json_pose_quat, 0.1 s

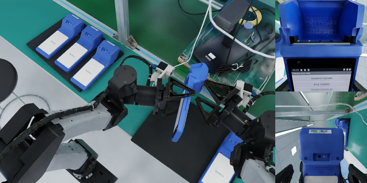R 349 53 230, 18 98 -1, -2 0 -100, 93. L 301 77 231, 54 -84 -2, 3 0 100, 80. Camera -9 7 811, 37 29 -88, 62 -79 0
{"right": {"position": [0.349, 0.053, 0.230], "rotation": [0.703, -0.705, 0.071, -0.055], "gripper": 0.093}, "left": {"position": [0.301, 0.077, 0.231], "rotation": [0.676, 0.681, 0.210, 0.187], "gripper": 0.080}}

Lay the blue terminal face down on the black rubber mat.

{"right": {"position": [0.350, 0.074, 0.233], "rotation": [0.702, -0.702, 0.093, -0.082]}, "left": {"rotation": [0.676, 0.681, 0.210, 0.186], "gripper": 0.065}}
